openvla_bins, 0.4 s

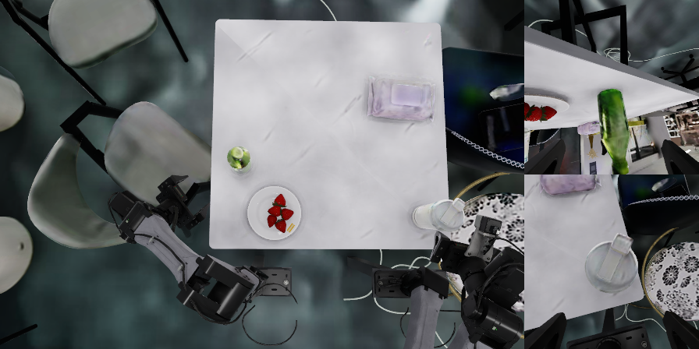R 458 154 893, 16 -45 88, 97 24 -6, 91. L -181 50 1028, 45 -39 80, -60 -80 -5, 91. Camera 1136, -1 -14 -99

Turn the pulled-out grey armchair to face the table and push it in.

129 128 128 128 128 128 255 101 145 138 117 92 137 255
